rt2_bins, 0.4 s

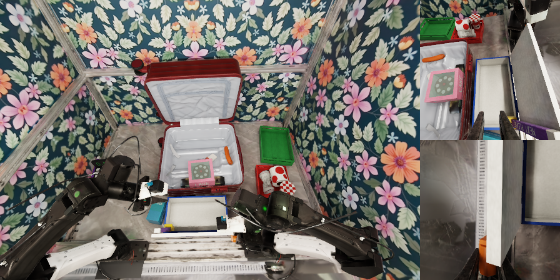R 4 -160 194, -20 40 -90, 98 1 -22, 21. L 113 91 294, 8 -77 -64, -99 1 -14, 18. Camera -135 -72 897, 64 0 -77, -2 -100 -2

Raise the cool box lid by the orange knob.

0 128 127 130 129 126 128 135 200 103 89 167 142 132 233
